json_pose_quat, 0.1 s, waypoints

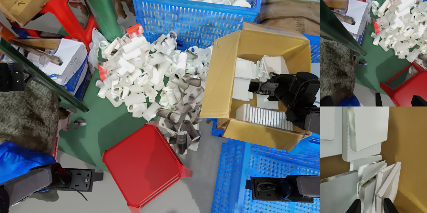R 415 -380 67, 81 5 -58, 58 1 81, 28. L 277 447 311, 50 0 -87, 2 -100 1, 92. Camera 46 27 794, 31 3 -95, 4 -100 -2
{"right": {"position": [0.415, -0.380, 0.067], "rotation": [0.309, 0.620, 0.639, 0.335], "gripper": 0.028}, "left": {"position": [0.277, 0.447, 0.311], "rotation": [0.002, 0.966, 0.009, 0.259], "gripper": 0.092}}

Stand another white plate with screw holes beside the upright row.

{"right": {"position": [0.421, -0.381, 0.073], "rotation": [0.315, 0.617, 0.638, 0.338], "gripper": 0.030}}
